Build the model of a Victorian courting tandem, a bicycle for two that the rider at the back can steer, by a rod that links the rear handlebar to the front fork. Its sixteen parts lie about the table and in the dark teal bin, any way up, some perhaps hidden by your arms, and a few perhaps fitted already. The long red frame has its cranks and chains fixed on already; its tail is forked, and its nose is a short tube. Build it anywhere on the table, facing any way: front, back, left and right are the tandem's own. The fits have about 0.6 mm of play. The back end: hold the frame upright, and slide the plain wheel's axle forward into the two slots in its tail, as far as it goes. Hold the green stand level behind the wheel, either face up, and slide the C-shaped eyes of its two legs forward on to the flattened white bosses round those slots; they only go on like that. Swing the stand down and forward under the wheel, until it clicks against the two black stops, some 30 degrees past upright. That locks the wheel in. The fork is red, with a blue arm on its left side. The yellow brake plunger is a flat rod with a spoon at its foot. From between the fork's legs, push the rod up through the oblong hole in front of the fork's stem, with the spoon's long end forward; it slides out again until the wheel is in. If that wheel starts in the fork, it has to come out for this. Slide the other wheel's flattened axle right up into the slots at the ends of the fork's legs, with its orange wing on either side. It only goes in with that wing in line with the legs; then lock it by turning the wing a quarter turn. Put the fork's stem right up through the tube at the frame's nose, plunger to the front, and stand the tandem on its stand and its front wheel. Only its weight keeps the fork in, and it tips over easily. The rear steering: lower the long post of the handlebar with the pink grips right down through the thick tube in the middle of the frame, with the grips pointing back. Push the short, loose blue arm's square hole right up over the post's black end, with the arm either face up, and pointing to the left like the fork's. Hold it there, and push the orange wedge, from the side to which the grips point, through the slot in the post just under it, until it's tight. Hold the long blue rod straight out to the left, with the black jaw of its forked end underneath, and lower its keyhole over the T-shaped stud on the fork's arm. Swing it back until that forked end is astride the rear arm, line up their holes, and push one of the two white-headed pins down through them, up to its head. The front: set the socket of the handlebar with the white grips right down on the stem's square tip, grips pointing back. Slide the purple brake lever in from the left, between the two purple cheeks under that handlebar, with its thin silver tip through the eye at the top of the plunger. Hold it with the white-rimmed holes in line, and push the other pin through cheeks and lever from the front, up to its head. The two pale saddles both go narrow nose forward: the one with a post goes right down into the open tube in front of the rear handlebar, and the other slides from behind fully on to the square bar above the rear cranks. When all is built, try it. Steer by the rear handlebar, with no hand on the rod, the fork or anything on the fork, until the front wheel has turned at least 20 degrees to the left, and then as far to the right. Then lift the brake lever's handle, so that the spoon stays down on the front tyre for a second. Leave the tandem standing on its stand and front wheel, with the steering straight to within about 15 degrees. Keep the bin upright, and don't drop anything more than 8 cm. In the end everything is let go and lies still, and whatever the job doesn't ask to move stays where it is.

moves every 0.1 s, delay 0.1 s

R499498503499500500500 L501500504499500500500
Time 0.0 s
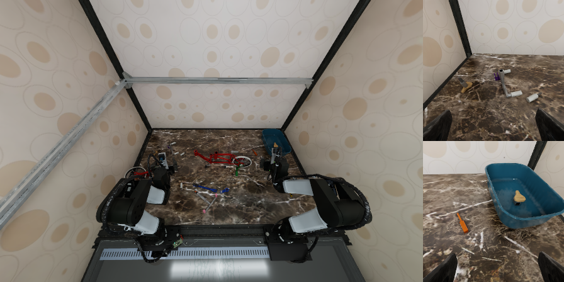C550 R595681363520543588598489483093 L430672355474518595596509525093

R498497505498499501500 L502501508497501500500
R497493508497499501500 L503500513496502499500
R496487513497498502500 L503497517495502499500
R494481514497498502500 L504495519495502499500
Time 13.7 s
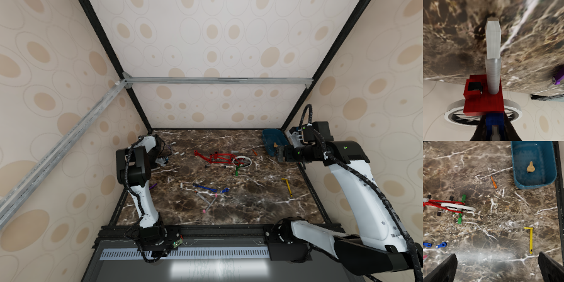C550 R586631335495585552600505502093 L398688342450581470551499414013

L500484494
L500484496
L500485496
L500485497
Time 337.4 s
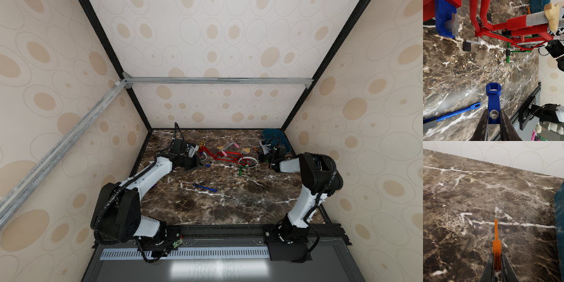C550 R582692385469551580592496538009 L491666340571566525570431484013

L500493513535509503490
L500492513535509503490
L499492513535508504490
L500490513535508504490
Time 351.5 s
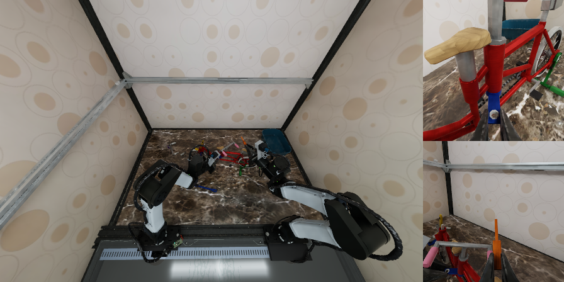C550 R544638355444490583583489555009 L512676359572525565563517424014

R488533490482496500492
R492531492484498499492
R491536491482497497492
R490541489480496496492
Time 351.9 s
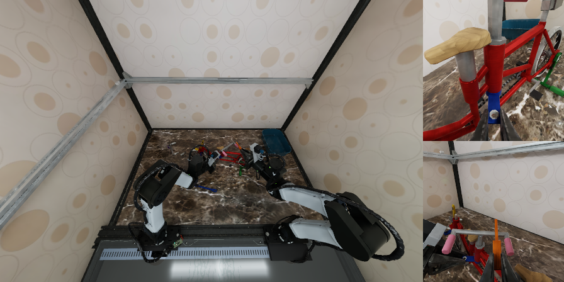C550 R539646353440502580580497560009 L512676359572525565563517424014

R491537490482497496492
R491541490482497496492
R489545490481496496492
R490543491482496496492
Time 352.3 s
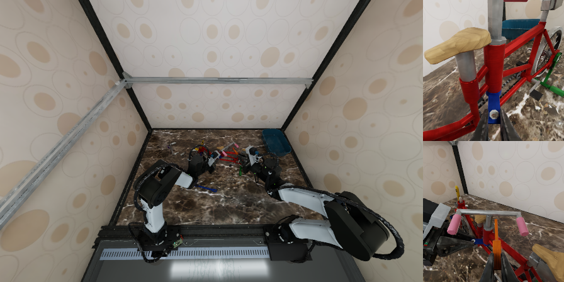C550 R536657350437518575577504564009 L512676359572525565563517424014

R489544493484497496492
R489542495487497497492
R490535497490498498492
R491528501495499500492
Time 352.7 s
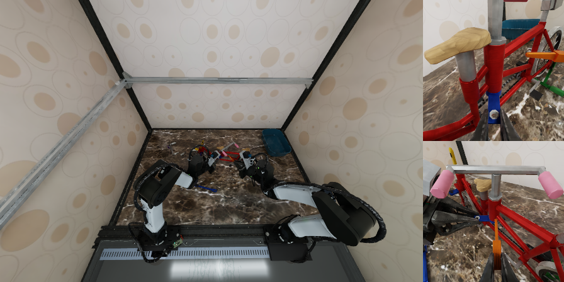C550 R533673348436535568575511565009 L512676359572525565563517424014

R491517504
R492510505502500503492
R494507505503501503492
R496502505504501503492
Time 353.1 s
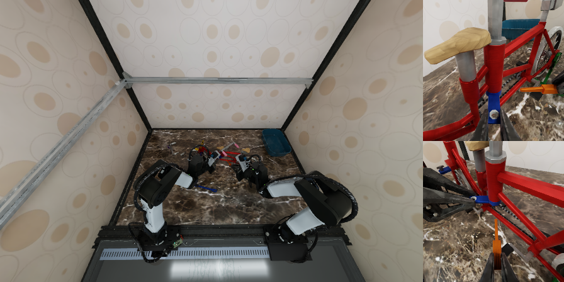C550 R531681348435538566575512566009 L512676359572525565563517424014

R496502504504501503492
R496501505503501502492
R495498506503501502492
R495497507503501502492
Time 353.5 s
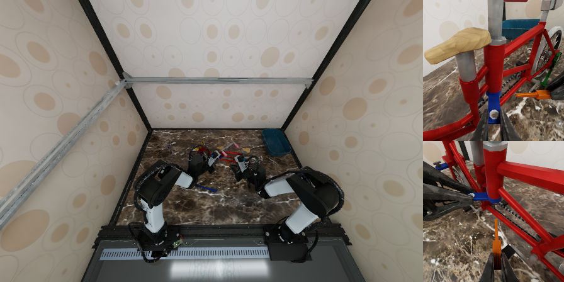C550 R530684349435537566574512566009 L512676359572525565563517424014

R494493509503502502492
R493491510503502502492
R493490510502502502492
R496493508
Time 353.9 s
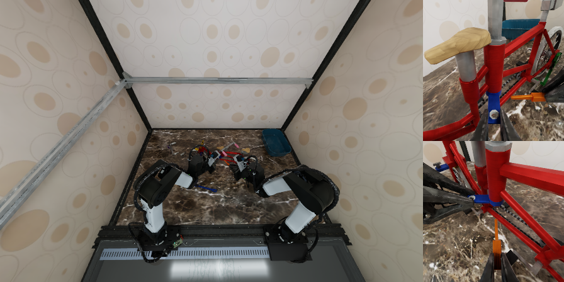C550 R528683351434534567573512567009 L512676359572525565563517424014

R499497505
R500500502
R500501502
hold
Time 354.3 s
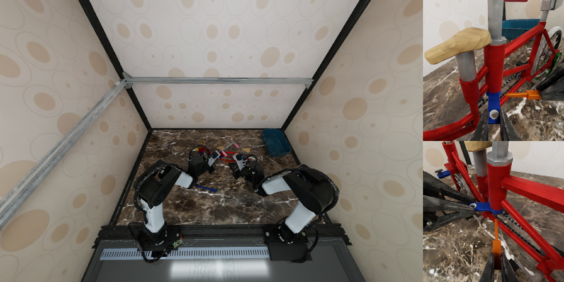C550 R527682352434534567573512567009 L512676359572525565563517424014

R501500502
R501500502
hold
hold
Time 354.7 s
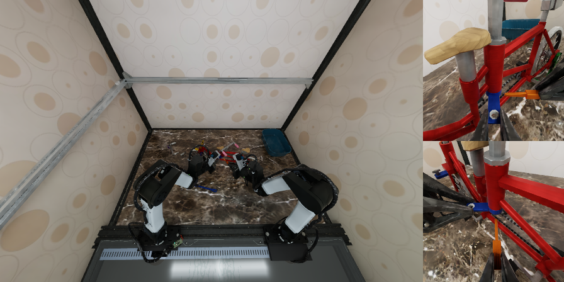C550 R527682352435534568575512566009 L512676359572525565563517424014

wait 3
R499500501
R498499502501500501492
R497499503
R496500503
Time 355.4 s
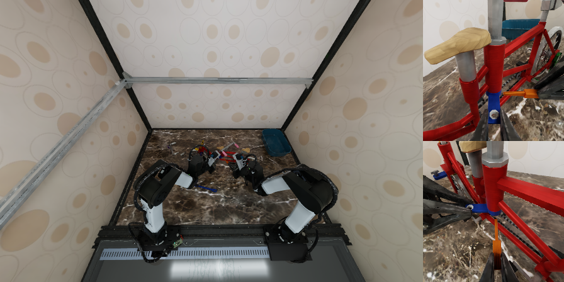C550 R527683353435534568575513565009 L512676359572525565563517424014

R496497504502500502492
R496495505503500503492
R498495504503500503492
R498494503503500502492
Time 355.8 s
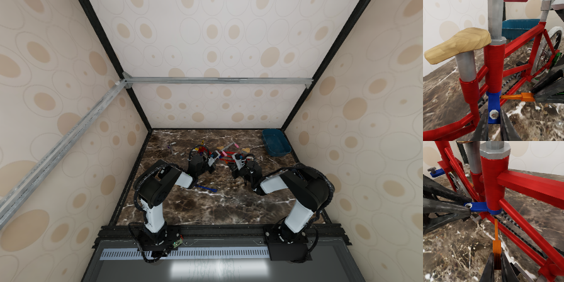C550 R526684353435535568575513565009 L512676359572525565563517424014

R498492503503500502492
R499492503503500502492
R499492502503500502492
R499493501503500502492
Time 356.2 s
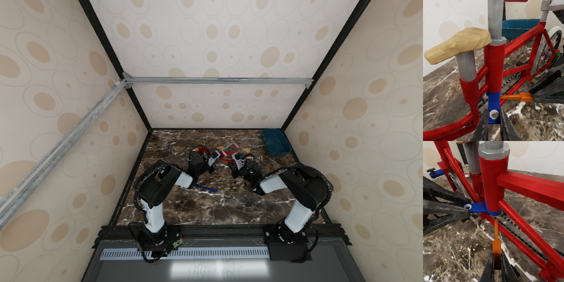C550 R526683354435534568575513565009 L512676359572525565563517424014

R499494501
R500496501
hold
hold
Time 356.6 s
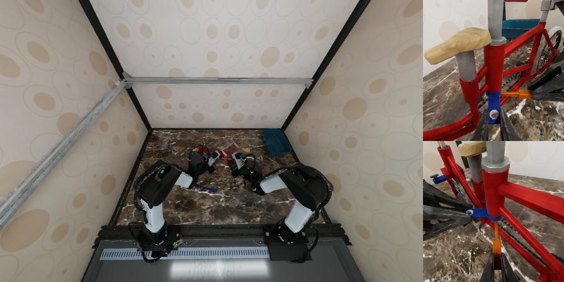C550 R526682354434531569574513566009 L512676359572525565563517424014

hold
hold
hold
hold
R501502499
hold
R501502499
hold
R501501499
R500501499
R500501499
hold
hold
hold
hold
hold
hold
R499500501
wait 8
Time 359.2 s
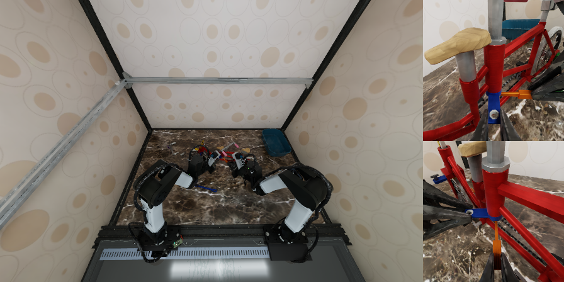C550 R526682354434531569574513565009 L512676359572525565563517424014

R499499501
R499499501
R498498501
R498498501
hold
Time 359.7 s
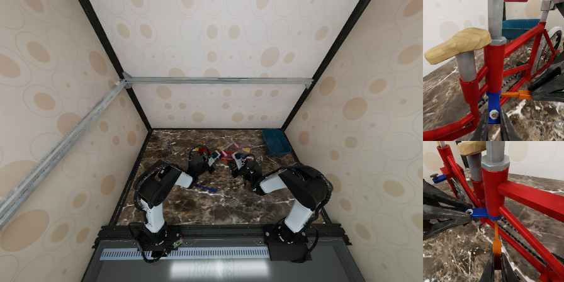C550 R525682354434531568574513566009 L512676359572525565563517424014

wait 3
R499500502
R498499503
R498500503
R499501501
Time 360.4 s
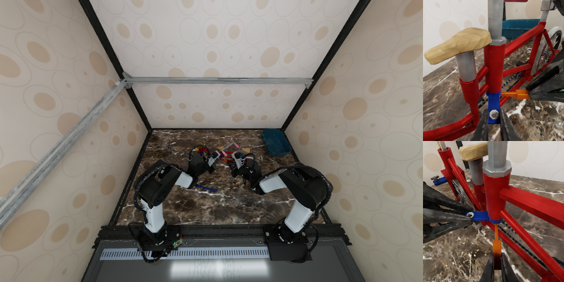C550 R525681355434531569574513566009 L512676359572525565563517424014

R500501501
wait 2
R500500501
R499500502
R498499503
R498500503
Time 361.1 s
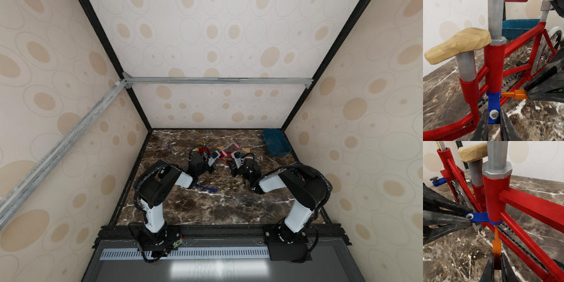C550 R524681355434531569574513566009 L512676359572525565563517424014

R498500503
R498500502
R498500502
R498500502
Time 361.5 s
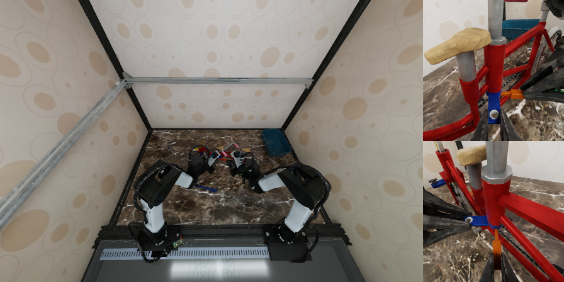C550 R524681356434531569574513566009 L512676359572525565563517424014

R498500503
R498499503
R498500502
hold
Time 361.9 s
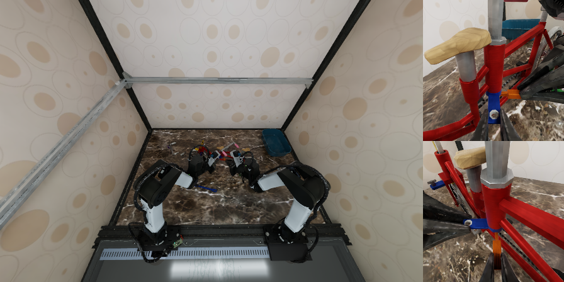C550 R523681357434531569574513566009 L512676359572525565563517424014

hold
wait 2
L500500500501500500514
hold
hold
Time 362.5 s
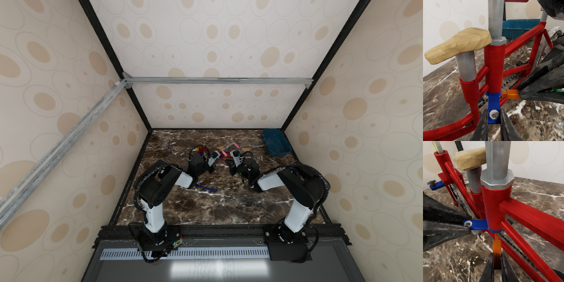C550 R523681357434531569574513566009 L512676359572525565563517424026

L500500500501500500490
L500501500500500500489
L500501500500500500493
hold
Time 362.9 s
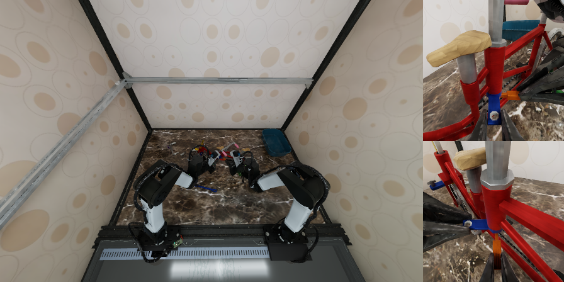C550 R523681358434531569574513566009 L512676359572524565563517424016

hold
L500502499
L501502499
R500500500 L501503498
R499500501 L502503497
L502503497
R498500502 L502504496
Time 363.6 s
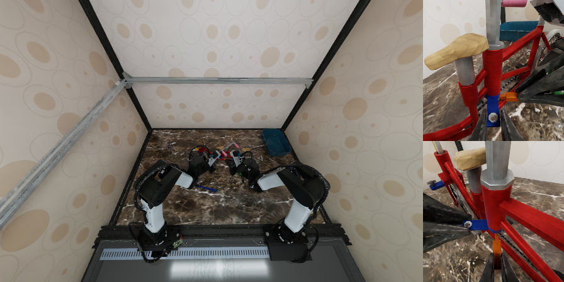C550 R523681358434531569574513566009 L513675359572524566563518424016

R498500502 L503505494
R498499503 L504505492
R498499503 L506505491
R498499503 L506506490
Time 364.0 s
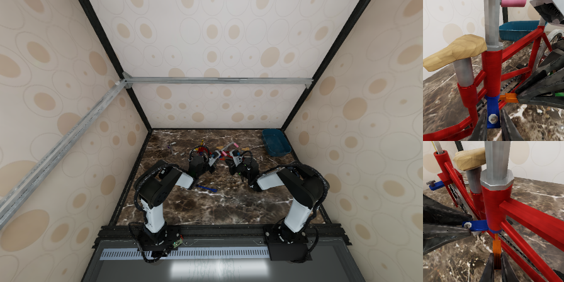C550 R522681358434531568574513566009 L513675359570524568565519426016

R499499502 L507506489498503500500
R499499502 L507506489498504500500
L507506489498504500500
L507506489498504500500
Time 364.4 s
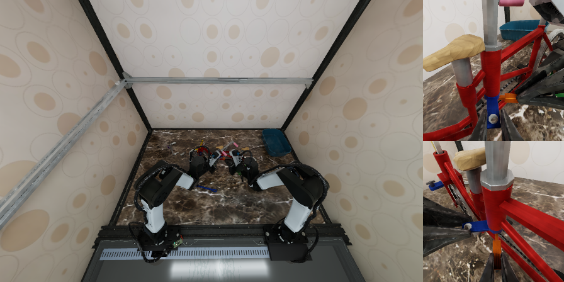C550 R522681358434531568574513566009 L513675359569524569566519427016

L507506488498505500500
R500499500 L506505490498505500500
R501500500 L504504493498505500500
R502500500 L502504495498505500500
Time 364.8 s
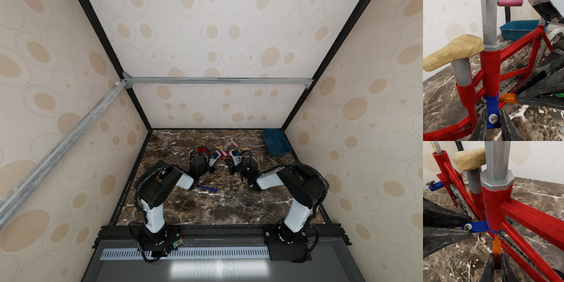C550 R522681358434531568574513566009 L513675359568524569566519428016

R502500499 L501503498498505500500
R502500499 L501503497498505500500
R502500499 L501503497498505500500
R502500499 L501503497498504500500
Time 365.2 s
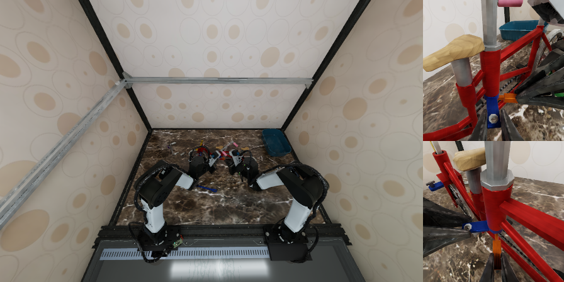C550 R522681358434531568574513566009 L513675359569523568566519427016

R502500499 L501504497498504500500
R502500499 L501504497498504500500
R502500499 L501503498498504500500
R502500499 L502504498498503500500
